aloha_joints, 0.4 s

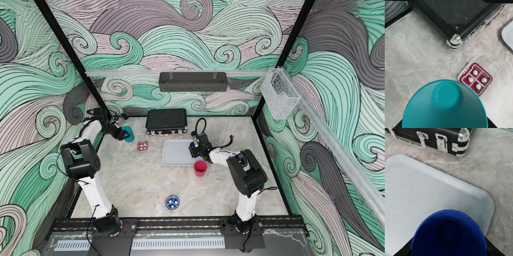R joints 27 107 58 3 0 0, 416 -86 64, 62 32 -72, 46 -89 0, 61. L joints 15 122 103 -51 28 49, 491 350 122, 41 -37 -83, -65 -76 2, 68. Camera -122 -56 898, 64 -2 -77, -1 -100 1
[0.257, 2.121, 1.801, -0.897, 0.480, 0.863, 0.73, 0.478, 1.864, 1.008, 0.046, -0.008, 0.005, 0.66]

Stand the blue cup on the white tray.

[0.261, 1.981, 1.610, -0.841, 0.474, 0.840, 0.61, 0.477, 1.854, 0.999, 0.044, -0.009, 0.004, 0.88]
